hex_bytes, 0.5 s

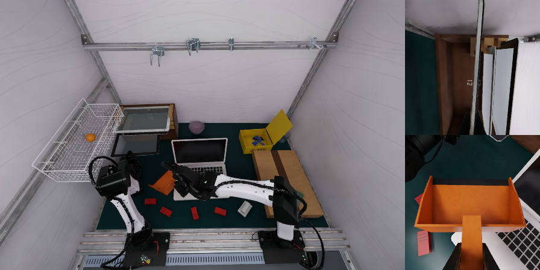R -117 729 348, -53 72 45, 63 -3 78, 21. L -425 779 553, -33 1 94, 0 -100 1, 5. Camera 890, 0 75 66, 100 0 0

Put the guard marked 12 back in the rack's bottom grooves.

65894C5008717777FFFFF71D8867C277B7897B1FFF
